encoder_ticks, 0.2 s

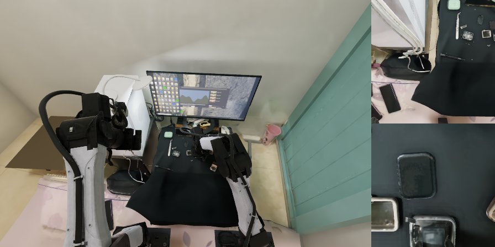R joints 22 139 87 -22 6 17, 455 -31 36, 29 3 -96, 8 -100 0, 17. L joints 13 76 98 -84 7 12, 272 246 443, 49 0 -87, 0 -100 0, 92. Camera -41 24 930, 63 3 -78, 3 -100 -1
2299,3630,3035,1803,2112,2240,17,2197,2913,3160,1098,2123,2181,92

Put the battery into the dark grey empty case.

2303,3663,3054,1800,2115,2248,12,2197,2913,3160,1098,2123,2181,92
